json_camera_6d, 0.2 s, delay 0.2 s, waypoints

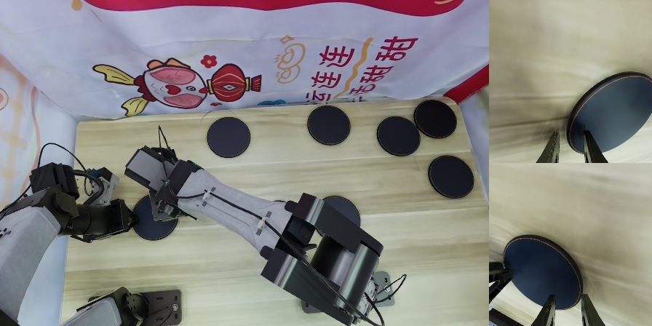R -166 104 672, -33 33 89, 91 -13 38, 26. L -267 135 678, 30 20 93, 92 -31 -23, 25. Camera 704, 0 -28 -96
{"right": {"position": [-0.166, 0.104, 0.672], "rotation": [-0.245, -0.934, 0.259, 0.913, -0.133, 0.385], "gripper": 0.026}, "left": {"position": [-0.267, 0.135, 0.678], "rotation": [-0.245, -0.927, 0.283, 0.921, -0.314, -0.231], "gripper": 0.025}}

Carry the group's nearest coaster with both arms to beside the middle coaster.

{"right": {"position": [-0.171, 0.116, 0.690], "rotation": [-0.245, -0.926, 0.286, 0.918, -0.127, 0.375], "gripper": 0.017}, "left": {"position": [-0.254, 0.135, 0.681], "rotation": [-0.253, -0.924, 0.287, 0.913, -0.327, -0.245], "gripper": 0.016}}
